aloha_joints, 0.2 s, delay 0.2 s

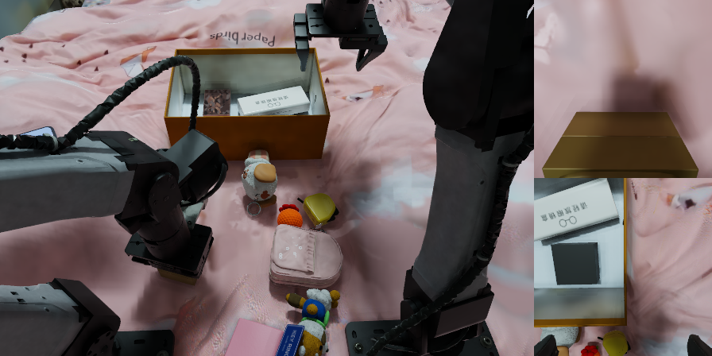R joints 14 111 111 -80 2 14, 392 -127 317, 18 0 -98, -1 -100 0, 89. L joints -39 67 29 -48 -2 -22, 129 118 145, 7 -2 -100, -30 -95 0, 56. Camera -130 11 677, 62 -5 -78, -5 -100 2
[-0.687, 1.167, 0.510, -0.846, -0.030, -0.383, 0.60, 0.245, 1.934, 1.945, -1.400, 0.043, 0.252, 0.96]

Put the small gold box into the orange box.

[-0.687, 1.122, 0.565, -0.941, -0.026, -0.377, 0.57, 0.241, 1.904, 1.944, -1.404, 0.018, 0.231, 0.96]
